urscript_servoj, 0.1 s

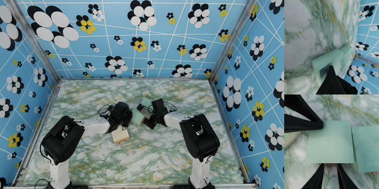R joints 24 112 62 -8 -19 -28, 386 -78 21, 33 50 -80, 83 -55 0, 31. L joints -36 114 63 8 -4 -92, 413 12 47, 63 -38 -68, 56 -38 73, 0. Camera -86 -48 905, 61 -1 -80, 0 -100 1
servoj([0.4198, 1.9482, 1.0764, -0.1331, -0.3280, -0.4813]) # right
rq_move(170) # right
servoj([-0.6358, 1.9852, 1.1065, 0.1433, -0.0712, -1.6010]) # left
rq_move(255) # left

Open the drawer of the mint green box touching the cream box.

rq_move(245) # right
servoj([-0.6358, 1.9927, 1.1133, 0.1163, -0.0708, -1.6013]) # left
